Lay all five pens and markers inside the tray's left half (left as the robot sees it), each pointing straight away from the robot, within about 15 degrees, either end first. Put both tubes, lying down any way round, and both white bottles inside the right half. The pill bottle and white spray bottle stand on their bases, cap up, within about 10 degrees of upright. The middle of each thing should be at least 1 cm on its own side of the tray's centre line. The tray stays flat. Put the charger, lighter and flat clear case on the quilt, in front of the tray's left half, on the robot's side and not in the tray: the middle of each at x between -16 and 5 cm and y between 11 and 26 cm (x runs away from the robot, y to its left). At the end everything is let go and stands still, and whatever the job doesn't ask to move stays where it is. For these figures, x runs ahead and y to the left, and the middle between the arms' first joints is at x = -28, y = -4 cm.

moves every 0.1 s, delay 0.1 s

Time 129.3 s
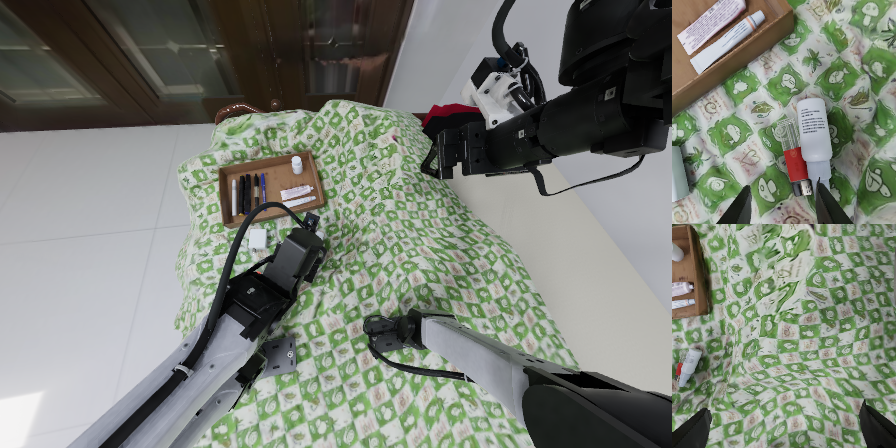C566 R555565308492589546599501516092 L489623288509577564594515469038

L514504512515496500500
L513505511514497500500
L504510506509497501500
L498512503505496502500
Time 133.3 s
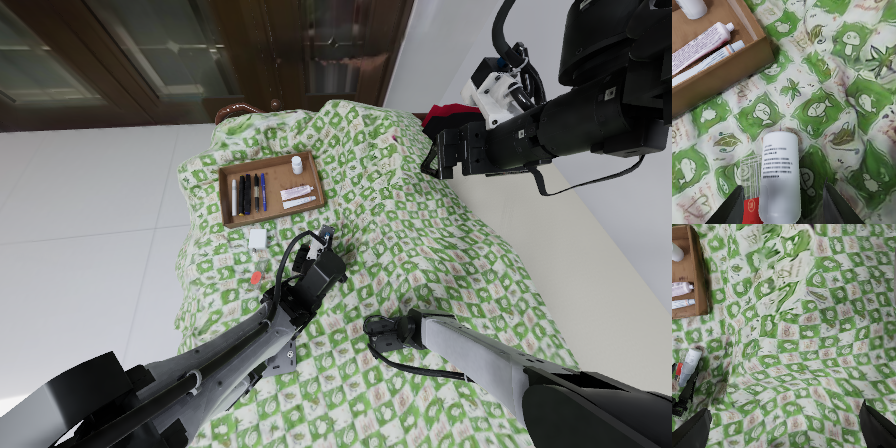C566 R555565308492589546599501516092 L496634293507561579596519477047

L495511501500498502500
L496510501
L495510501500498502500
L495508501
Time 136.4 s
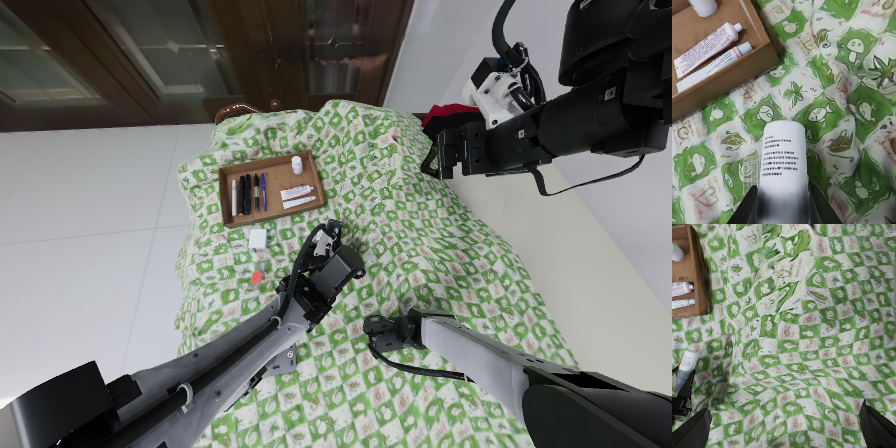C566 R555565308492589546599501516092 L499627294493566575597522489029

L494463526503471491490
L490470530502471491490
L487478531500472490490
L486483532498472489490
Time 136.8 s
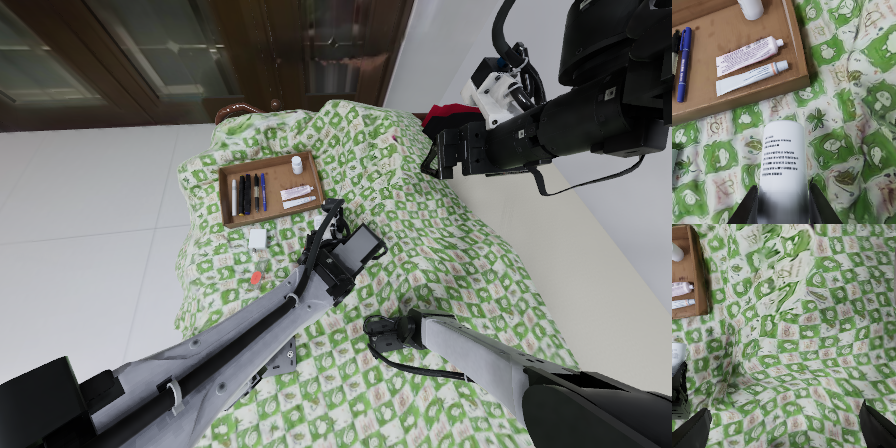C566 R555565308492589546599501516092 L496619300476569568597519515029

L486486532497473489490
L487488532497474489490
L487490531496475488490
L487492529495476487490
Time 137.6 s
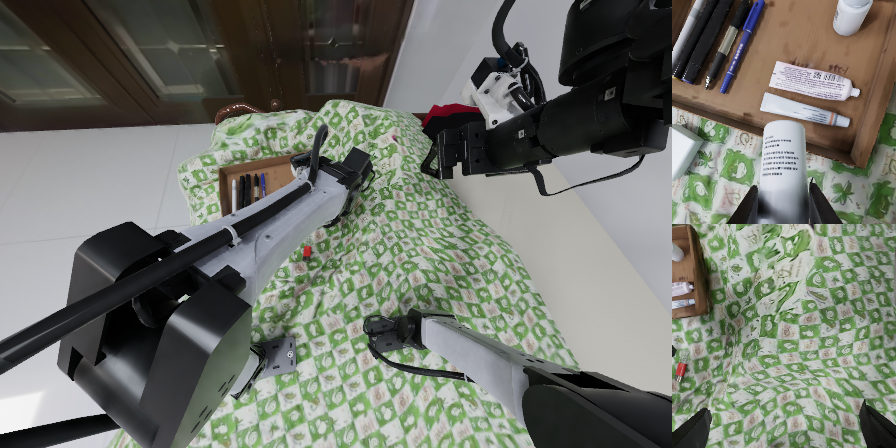C566 R555565308492589546599501516092 L485615317459583537579513560029

L491497524493479482490
L491497523493479481490
L492498522493480481490
L492498522494480480490
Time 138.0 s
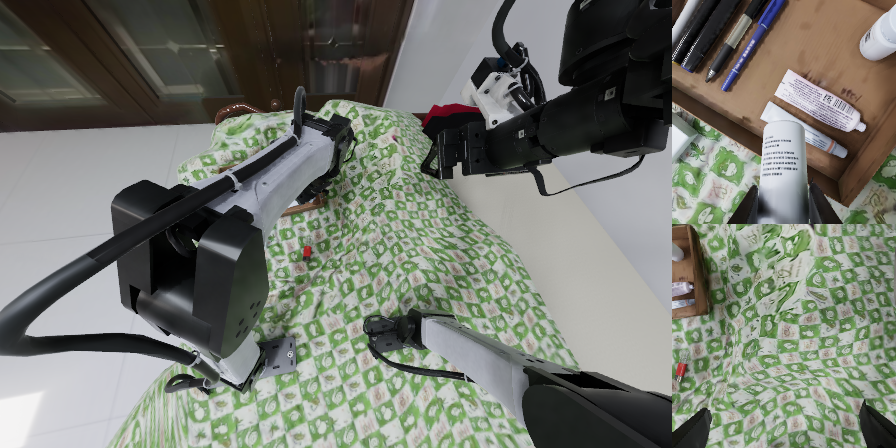C566 R555565308492589546599501516092 L480614324466592521566508575029

L493499521494481479490
L493499520494481478490
L494498518495482478490
L495498518496482477490
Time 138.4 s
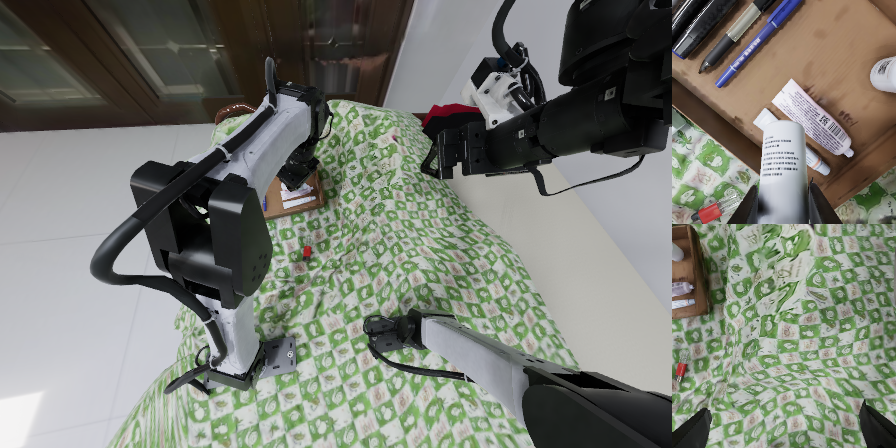C566 R555565308492589546599501516092 L476614330480598508550503587029

L496496517496483476490
L496496517497483476490
L496495516498483475490
L497495516498483475490
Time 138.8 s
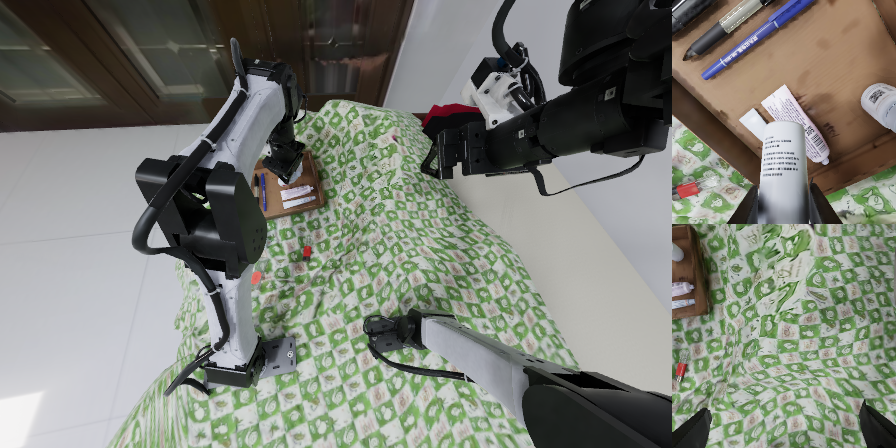C566 R555565308492589546599501516092 L473613336499600503534498594029

L497494516499483475490
L498494516500483474490
L498493515500484474490
L498491515500484474490
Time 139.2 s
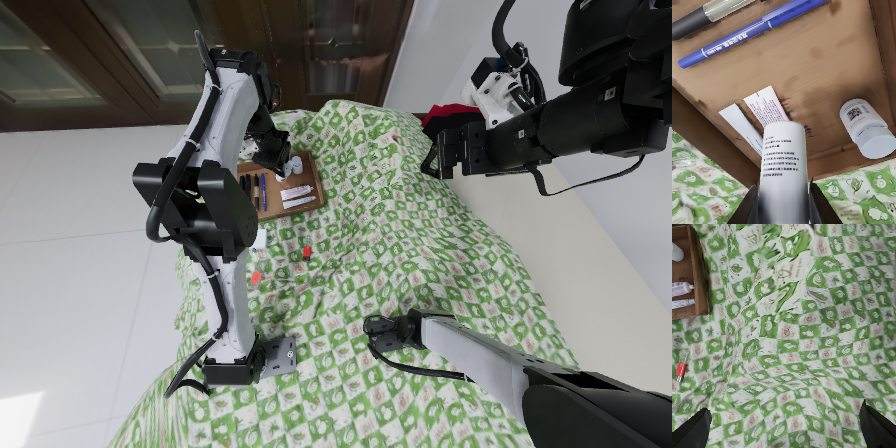C566 R555565308492589546599501516092 L469613341520598504516493598029

L498490515502484473490
L498490515502484473490
L497489514503484473490
L497489514503484473490
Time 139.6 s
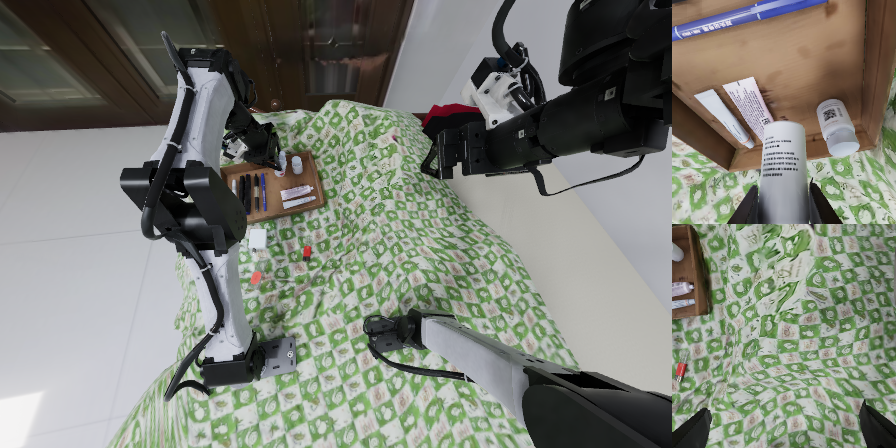C566 R555565308492589546599501516092 L466611346539591512497488599029

L498493511503484472490
L499488509505484472490
L504495502502489480490
L509498498501494487490
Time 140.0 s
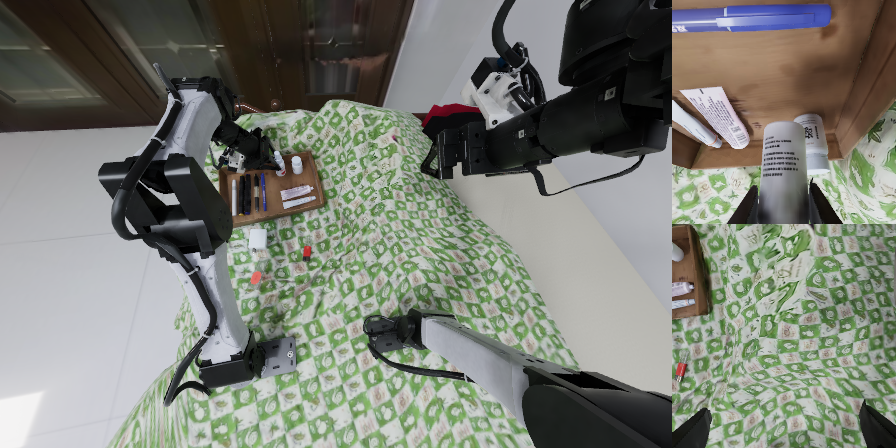C566 R555565308492589546599501516092 L464620350555581520479490597029

L510495499501498492490
L509498498501499495490
L508499500502500496490
L510502499500500496490
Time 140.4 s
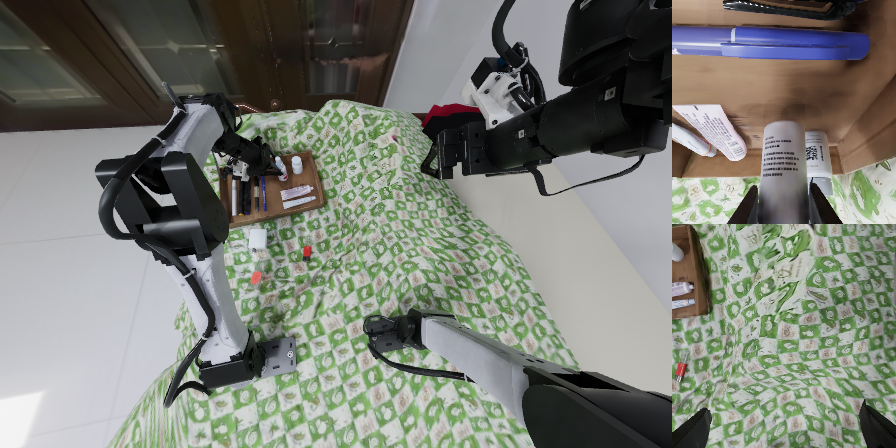C566 R555565308492589546599501516092 L465626349556580520476493597029

L510500500501501497490
L509500500501501497490
L508502498500501497490
L507505497500501497490
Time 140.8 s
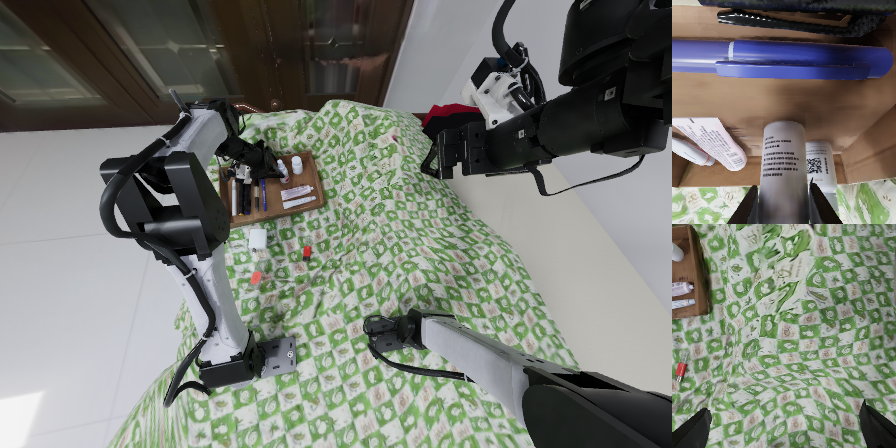C566 R555565308492589546599501516092 L465627349556580521476492597029

L507507497500501497490
L507510496499501497490
L507513496499501497490
L507514496499501497490
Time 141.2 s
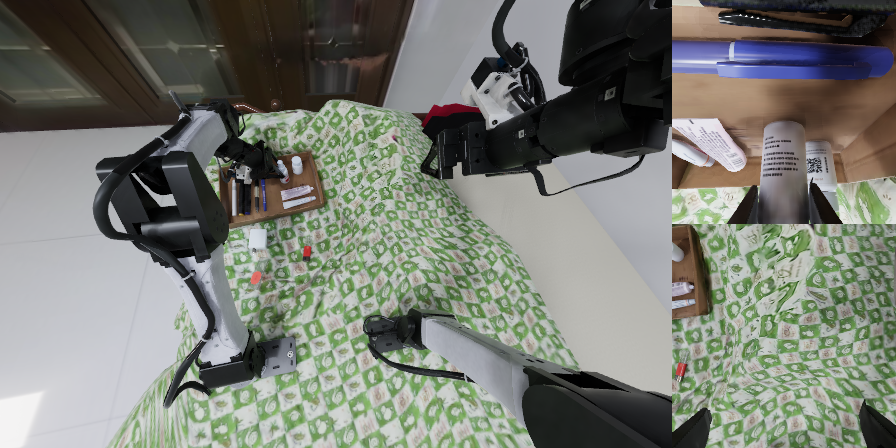C566 R555565308492589546599501516092 L465627349556580522476490597029

L507514496498501497490
L507514496497501497490
L507514496497501497490
L507514496497501497490
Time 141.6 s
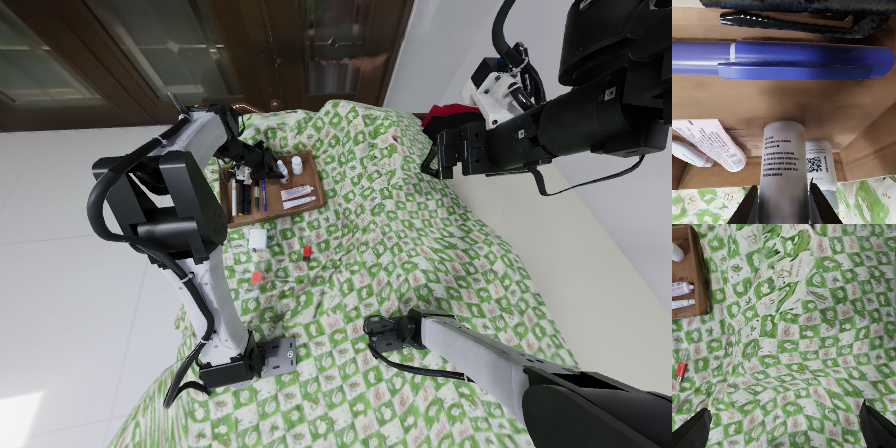C566 R555565308492589546599501516092 L465627349556580523475490596029

L507514496497501497490
L507514496497502497490
L507514496497502497490
L507513496497502497490
L504507498499501499528
L501500501500500500528
L495487504503499500517
L489473508507498500500
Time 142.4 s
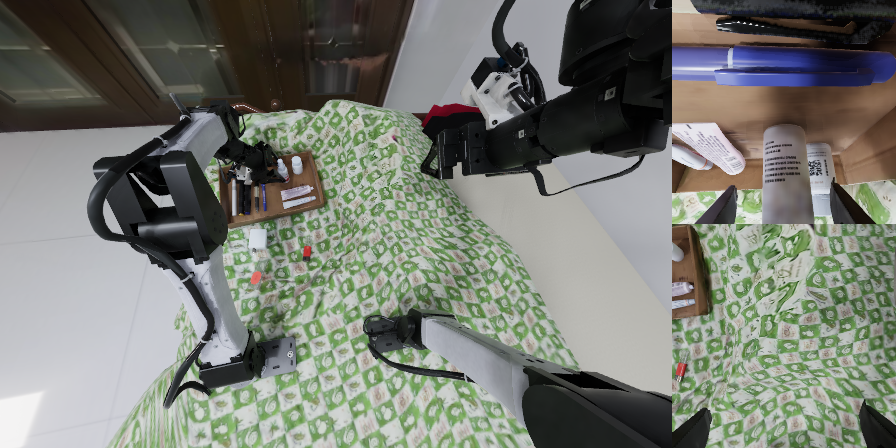C566 R555565308492589546599501516092 L465627349555580523475489596056

L485457505508499500500
L483443501509500499500
L480435496508503501500
L480432493508506502500
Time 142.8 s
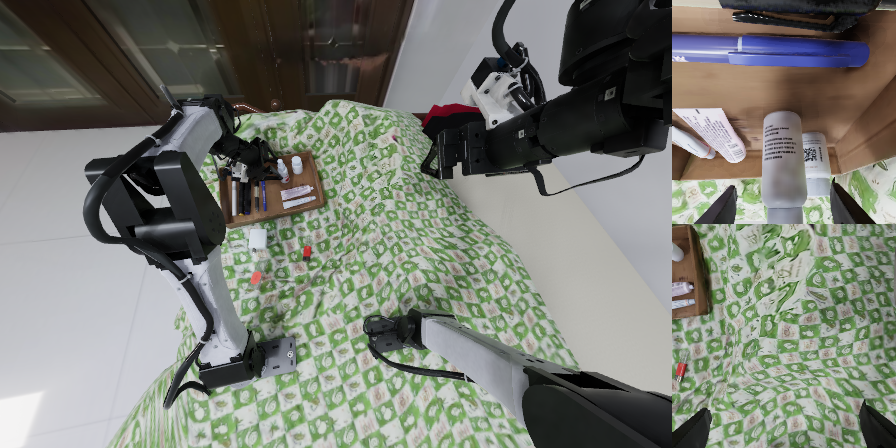C566 R555565308492589546599501516092 L462620348555580522474492596056

L488448492508512507500
L494471491506517511500
L500482484504520515500
L503485481505521516500
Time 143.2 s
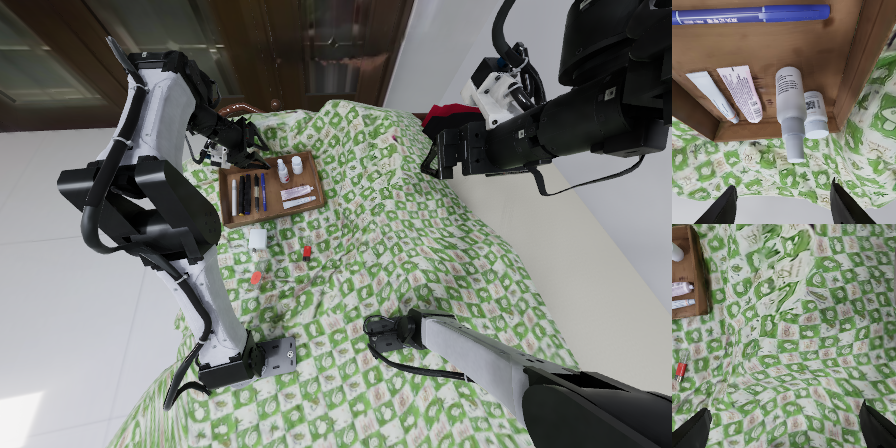C566 R555565308492589546599501516092 L459605343551584518487487598056

L509493476504523516500
L510494472503524516500
L510489469504524517500
L509485470507524517500
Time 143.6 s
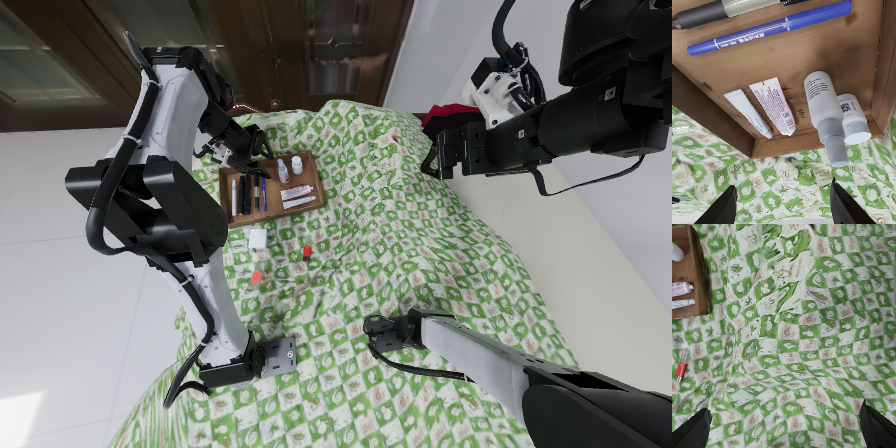C566 R555565308492589546599501516092 L463608335540592505511489599056

L509485469508524516500
L508487471508524515500
L508490471508524515500
L509492471508525514500
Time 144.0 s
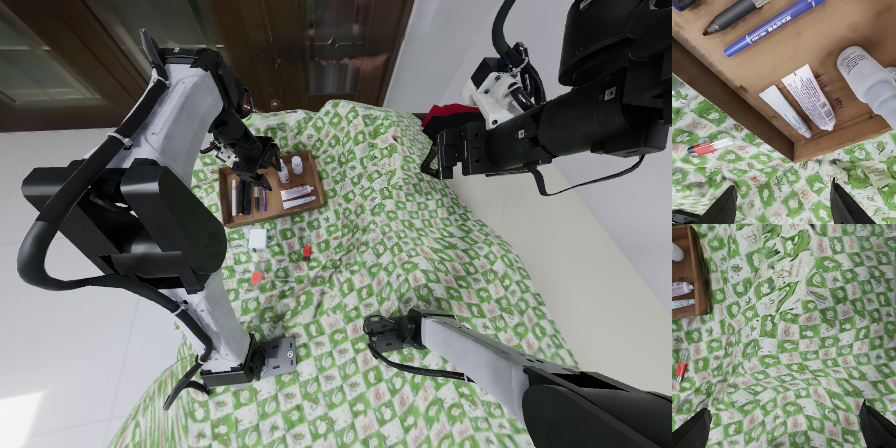C566 R555565308492589546599501516092 L467607326527596502535488593056

L510492470508525513500
L510492470508526512500
L511493470508526511500
L511495470508526510500
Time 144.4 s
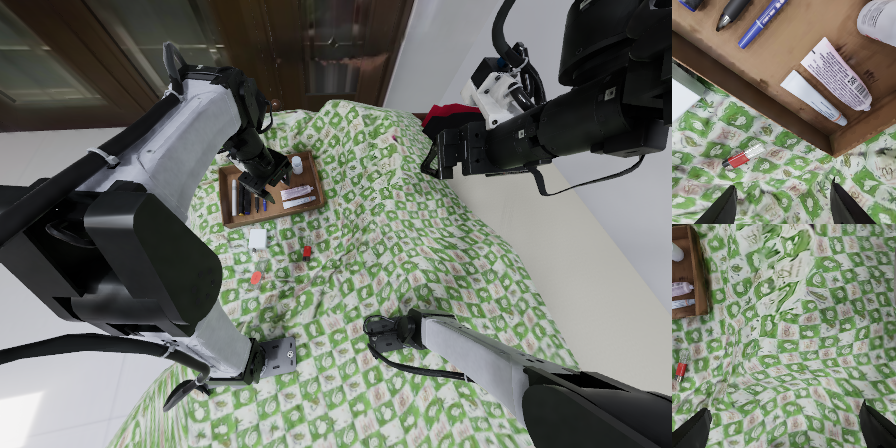C566 R555565308492589546599501516092 L472608316515599502559489580056

L512496470508527509500
L512496470508527509500
L513497470508527507500
L513498470507527506500
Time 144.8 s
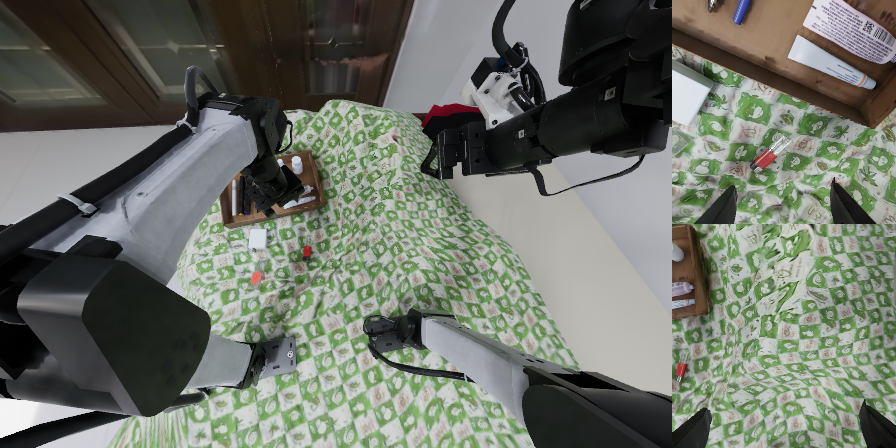C566 R555565308492589546599501516092 L477610306508599506578490561056

L514502469506528505500
L515504470505528504500
L517509471504529503500
L517512473504529502500
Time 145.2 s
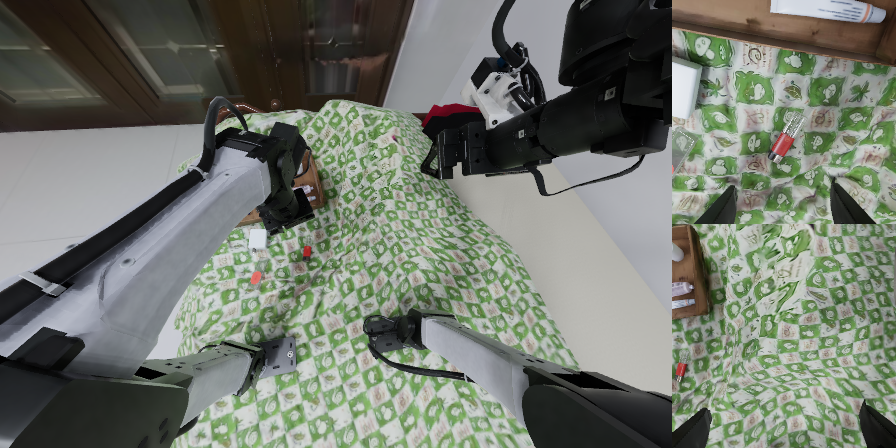C566 R555565308492589546599501516092 L483613296506599508592491537056

L515520479502529501500
L513525484502528500500
L511529491501529499500
L509528494501528499500
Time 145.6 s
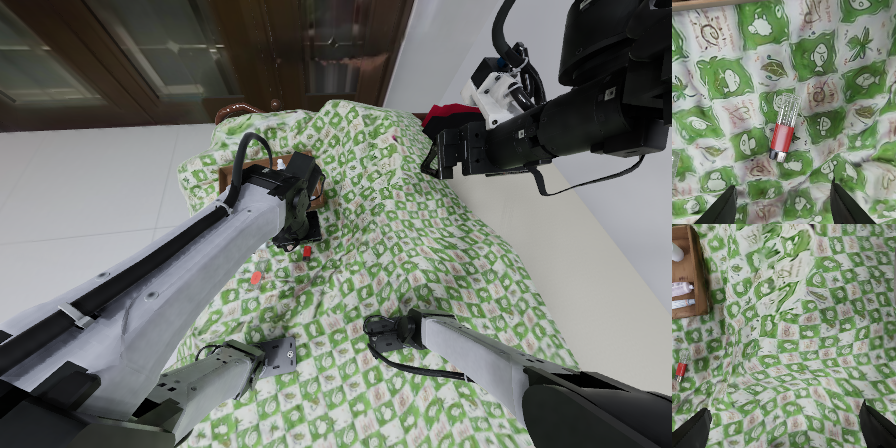C566 R555565308492589546599501516092 L487623291507599509599492511056

L507520496500522499500
L505520496498514500500
L504519498498508500500
L503518499498505500500
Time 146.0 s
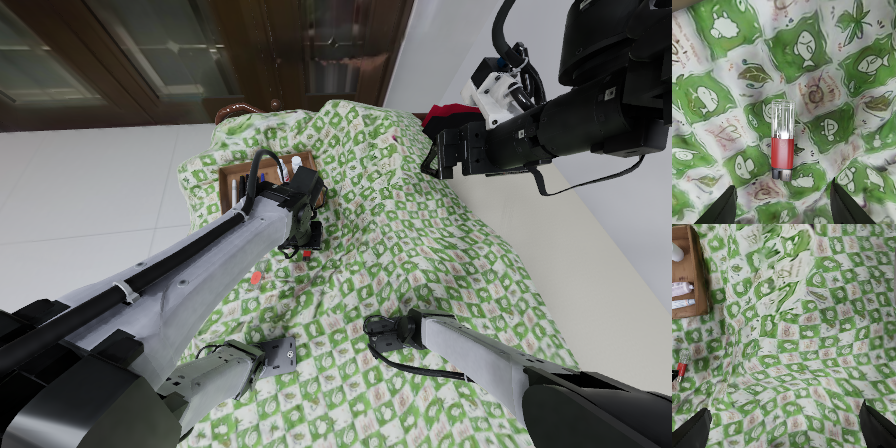C566 R555565308492589546599501516092 L488629292508599510600493496056

L502516497498503500500
L502513498499503500500
L501512498
L501511498499502501500
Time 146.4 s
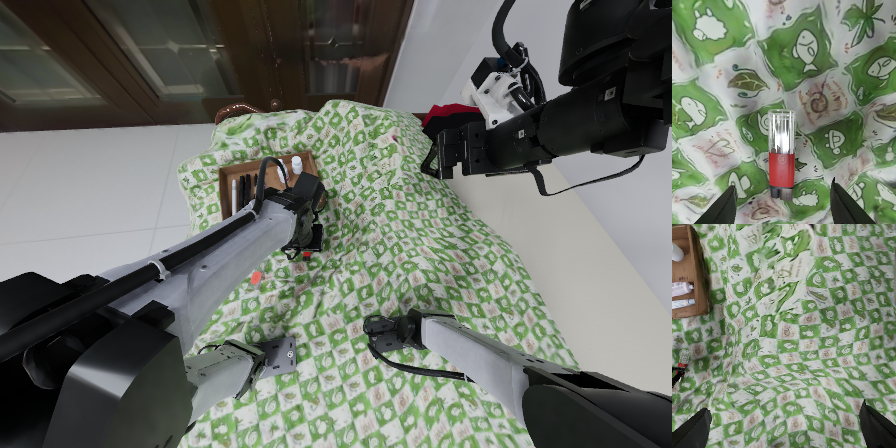C566 R555565308492589546599501516092 L488633292508599510600493495056

L500511498
L500511498
L500509498
L500506497
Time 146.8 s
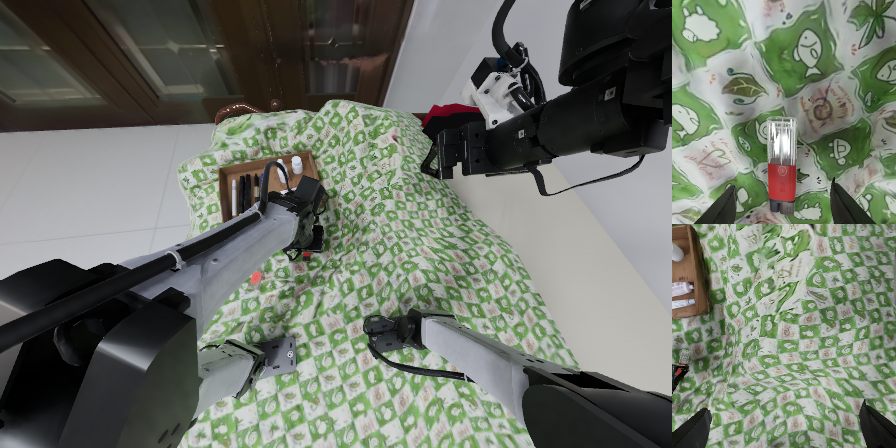C566 R555565308492589546599501516092 L488636292507599510600494495056

L500504498
L500503498
L500503498
L500503498
L500503498
L500502498
hold
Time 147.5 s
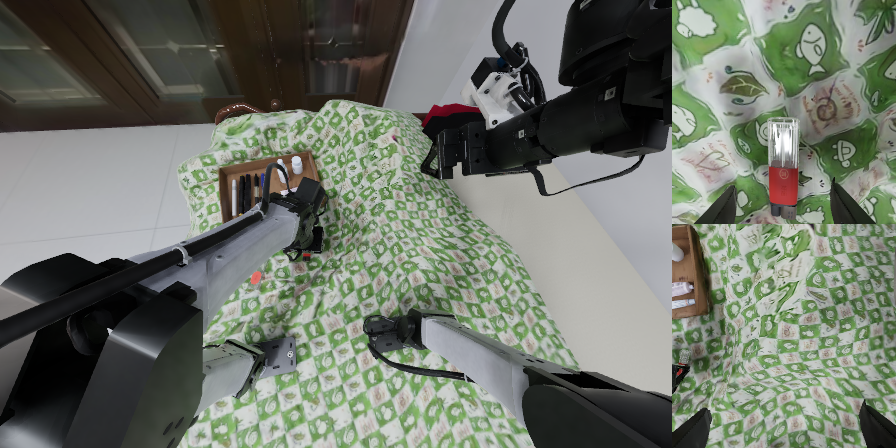C566 R555565308492589546599501516092 L488637292507599509600494495056

hold
hold
L501501499500500500479
L501502499500500500479
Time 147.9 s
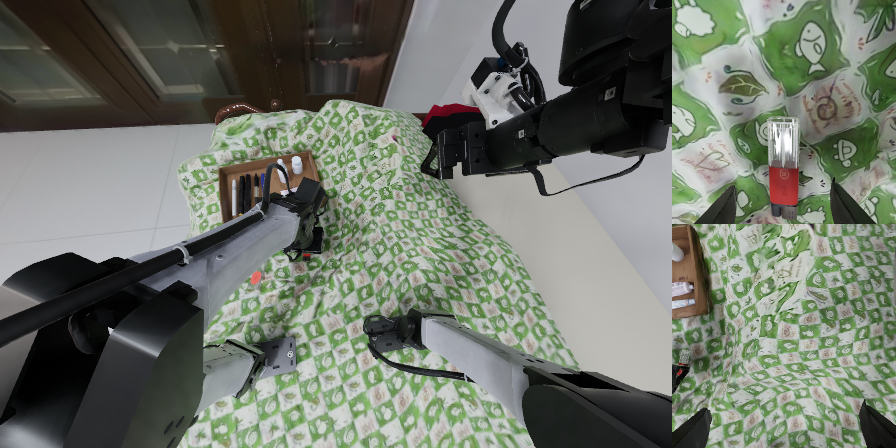C566 R555565308492589546599501516092 L488637292507599509600494494046

L501507499500500500490
L501511499
L500512497
L500511497500500501500
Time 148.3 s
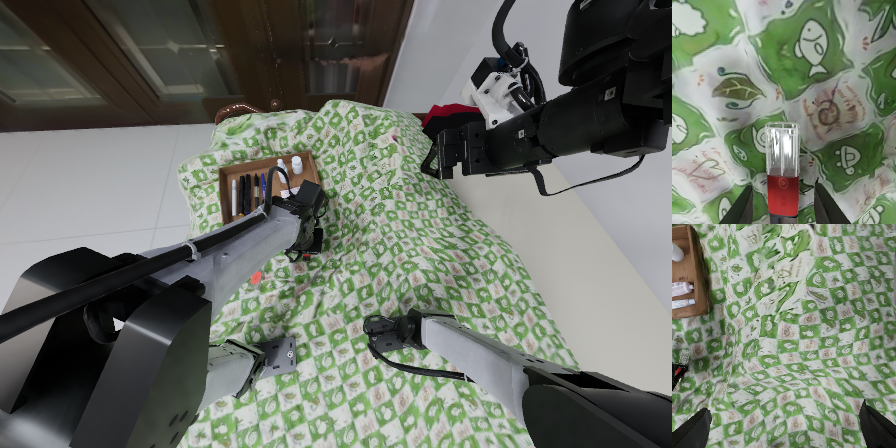C566 R555565308492589546599501516092 L488640292507599509600494494036

L501509498
L501508499501499500500
L500508499
L499509498
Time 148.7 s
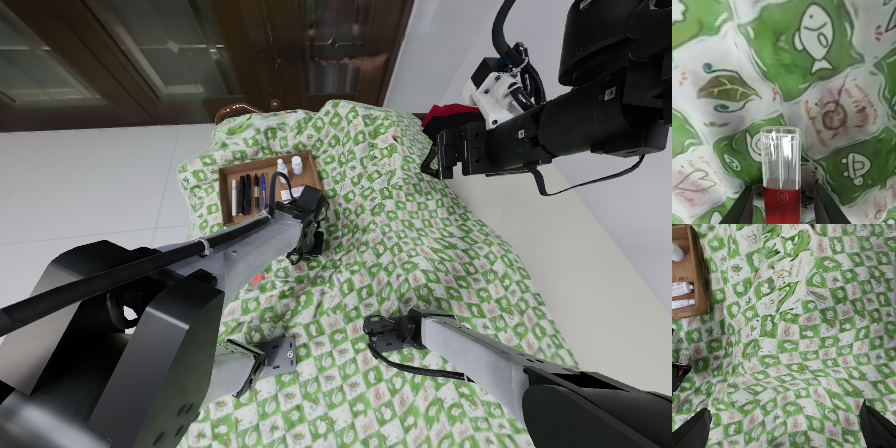C566 R555565308492589546599501516092 L488642292507599510600494493036

L499509497
L499509496
L498508496
L498508496
